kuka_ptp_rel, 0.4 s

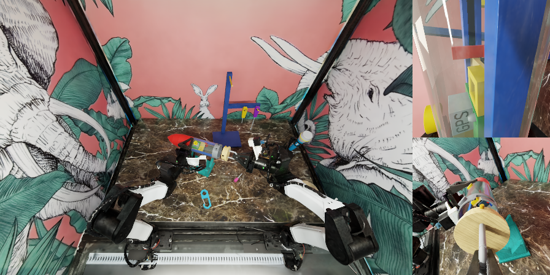R joints 17 73 34 31 -50 21, 302 -80 236, 39 92 -10, 80 -39 -45, 6. L joints -23 84 28 56 2 84, 380 123 217, 89 -45 1, -4 -10 -99, 71. Camera -106 52 886, 62 0 -78, 0 -100 0

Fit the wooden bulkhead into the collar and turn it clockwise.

R: PTP_REL {A1 0.00, A2 -0.13, A3 0.01, A4 -0.17, A5 0.16, A6 0.07}
R: GRIP(0.0)
L: PTP_REL {A1 0.06, A2 0.01, A3 -0.10, A4 0.28, A5 0.03, A6 0.06}
L: GRIP(29.8)
